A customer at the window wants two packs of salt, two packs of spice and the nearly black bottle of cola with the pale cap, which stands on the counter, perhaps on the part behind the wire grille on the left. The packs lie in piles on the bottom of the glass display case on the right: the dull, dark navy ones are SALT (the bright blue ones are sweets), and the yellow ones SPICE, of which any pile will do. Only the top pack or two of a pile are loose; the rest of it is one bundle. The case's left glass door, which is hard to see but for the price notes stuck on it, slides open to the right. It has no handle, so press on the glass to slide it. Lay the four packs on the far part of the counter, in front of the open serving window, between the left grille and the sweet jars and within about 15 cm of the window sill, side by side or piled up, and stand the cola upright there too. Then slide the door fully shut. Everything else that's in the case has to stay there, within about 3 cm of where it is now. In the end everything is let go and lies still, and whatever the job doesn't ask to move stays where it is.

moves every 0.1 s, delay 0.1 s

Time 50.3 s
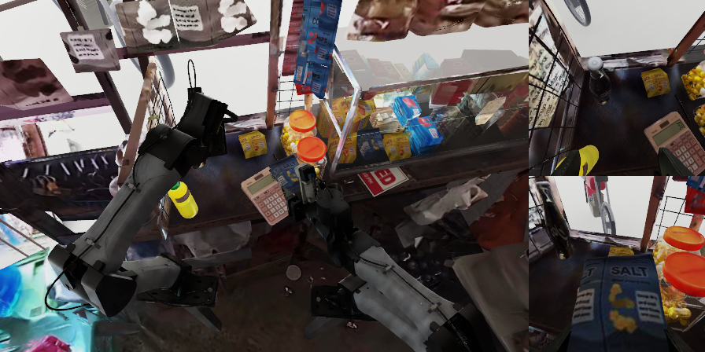C558 R514685363462536585591498541064 L461654373491572569599502511064

R450502551499516501500
R445500551500513502500
R446507551500512503500
R447514550500510503500
R453527550500509503500
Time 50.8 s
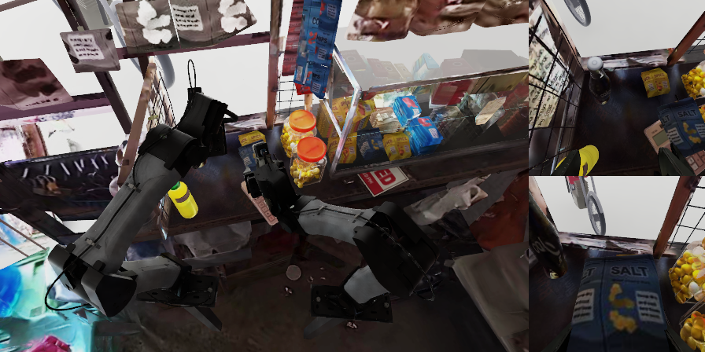C558 R490692381472542587595497532064 L461654373491572569599502511064

R456536551500509503500
R460544551499508502500
R462548551499508502500
R468545546500507502500
R474543541501506503500
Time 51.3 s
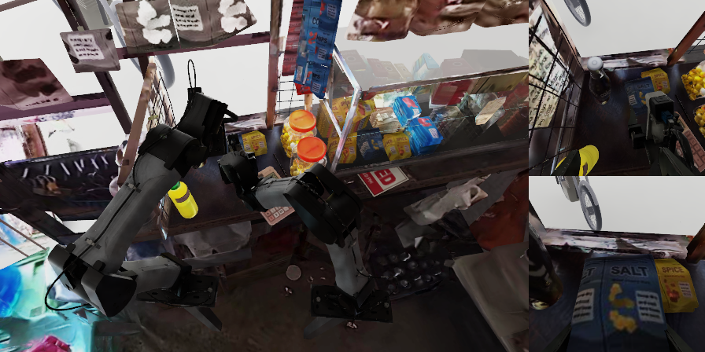C558 R473711400477546586596497527064 L461654373491572569599502511064

R483538532502505503500
R491535527502505502500
R497527519502505502500
R498519514502504502500
R498510510502503502500
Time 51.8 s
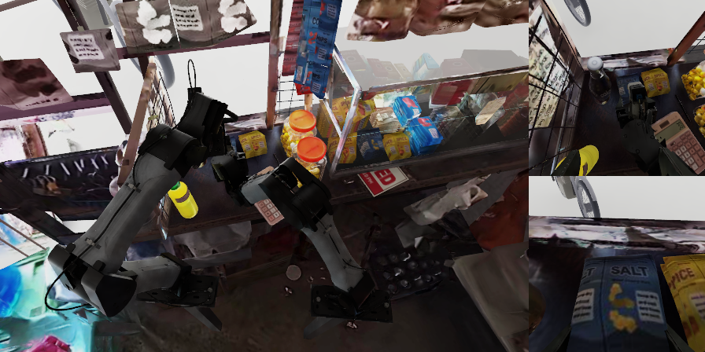C558 R468723408478545587597498525064 L461654373491572569599502511064

R499508508501503501500
R499508506501503501500
R499508506501503501500
R499508505501503501500
R499508506501503501500
R501508504500503501500
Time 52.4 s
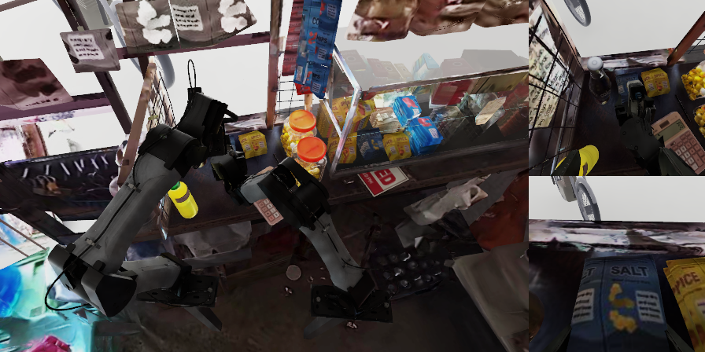C558 R467723409479544587597499524064 L461654373491572569599502511064

R502507501
R503506500
R503506499
R502506499
R503506499
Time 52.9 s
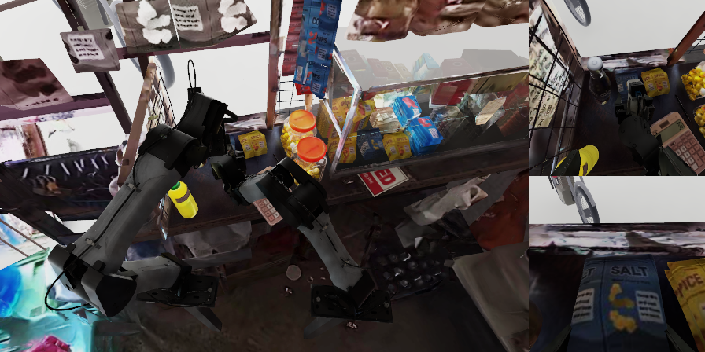C558 R467723410479543588597500523064 L461654373491572569599502511064

R502505498
R502505498
R502505498
R502505498
R502504498
R502504498
R502503499
R502503499
R501503499
R501502499
R501502499
R501502499
R501502499
R501502499
R501502499
R501502499
R501502499
R501502499
R501502499
R501502499
hold
R501501499500500499514
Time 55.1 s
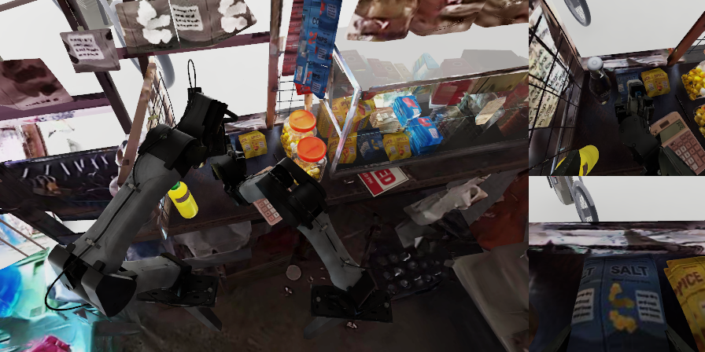C558 R467724410480543588598500522064 L461654373491572569599502511064

R501501499500500499513
R498497501501500501508
R496497501
R496497501
R496497501
R497492496
R499488491
R501479481
